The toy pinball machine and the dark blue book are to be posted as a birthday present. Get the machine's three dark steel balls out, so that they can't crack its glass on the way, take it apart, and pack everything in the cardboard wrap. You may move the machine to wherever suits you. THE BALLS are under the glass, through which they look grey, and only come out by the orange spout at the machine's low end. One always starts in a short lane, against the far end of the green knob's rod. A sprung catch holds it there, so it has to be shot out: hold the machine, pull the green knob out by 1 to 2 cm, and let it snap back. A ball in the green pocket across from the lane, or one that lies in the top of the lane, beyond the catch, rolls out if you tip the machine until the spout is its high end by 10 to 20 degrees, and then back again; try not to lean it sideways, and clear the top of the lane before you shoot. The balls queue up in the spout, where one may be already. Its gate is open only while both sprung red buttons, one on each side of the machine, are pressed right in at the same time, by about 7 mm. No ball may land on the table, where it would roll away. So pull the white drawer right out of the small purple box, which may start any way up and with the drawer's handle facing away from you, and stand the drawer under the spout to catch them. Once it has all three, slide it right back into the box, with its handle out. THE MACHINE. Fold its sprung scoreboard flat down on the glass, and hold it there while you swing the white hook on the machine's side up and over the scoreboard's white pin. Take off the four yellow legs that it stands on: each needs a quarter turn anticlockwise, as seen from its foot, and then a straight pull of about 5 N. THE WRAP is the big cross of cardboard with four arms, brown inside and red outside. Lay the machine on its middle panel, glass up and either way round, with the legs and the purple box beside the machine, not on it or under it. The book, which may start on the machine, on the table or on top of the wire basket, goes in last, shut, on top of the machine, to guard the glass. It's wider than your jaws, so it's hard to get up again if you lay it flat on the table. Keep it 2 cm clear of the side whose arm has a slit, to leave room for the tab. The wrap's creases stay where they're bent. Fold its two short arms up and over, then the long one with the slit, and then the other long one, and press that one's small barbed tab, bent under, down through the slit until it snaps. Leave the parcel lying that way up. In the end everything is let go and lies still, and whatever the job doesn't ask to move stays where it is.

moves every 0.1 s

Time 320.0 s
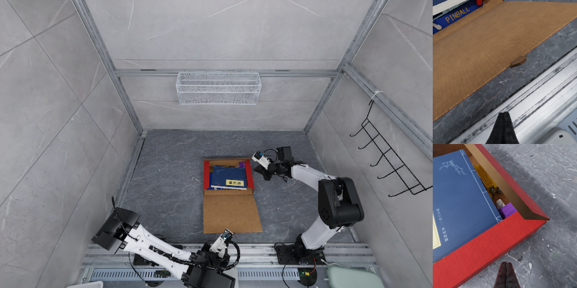C551 R550705373437569536553503585000 L506701284540571559581504441000

R517454485 L499497492498495498500
R509445489 L499496498498496498500
R505440491502498501500 L501496498499498498500
R503454490 L502496497
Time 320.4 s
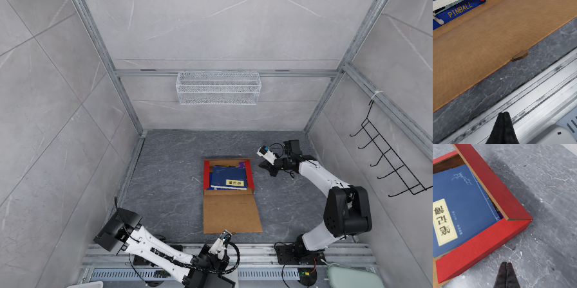C551 R554692373438569538553501585000 L505701283538571559582503443000

R499457491 L502496497
R497456494498497501500 L502496497
R497462496499497501500 L502496497
R487471505499496501500 L502496497
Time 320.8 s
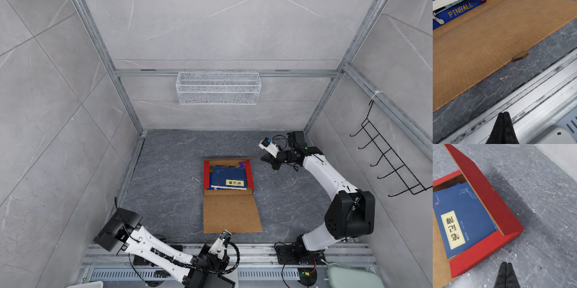C551 R553680375438568539552499585000 L505701283538571559583503444000

R476489509496495500500 L502496497
R477495508496495500500 L502496497
R475494512497496499500 L502497498
R476492516498497498500 L501498499
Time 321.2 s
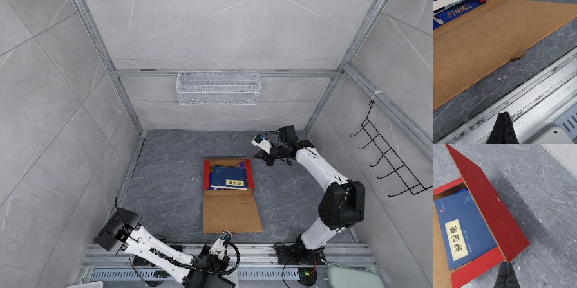C551 R546680378436570532547502588000 L505700282539571559583502444000

R481490516
R478493514499498498500
R481495511498499498500
R480493514499499498500
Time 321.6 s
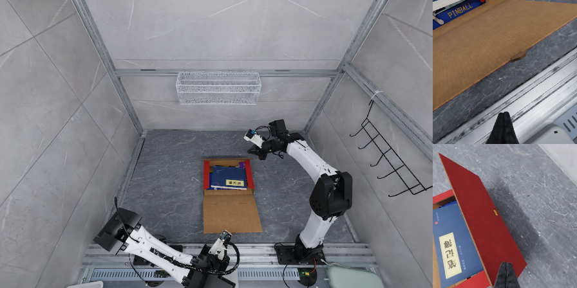C551 R537679385436571530543502590000 L505700282539571559583502444000

R487494508
R490497503
R491498500
R489497500
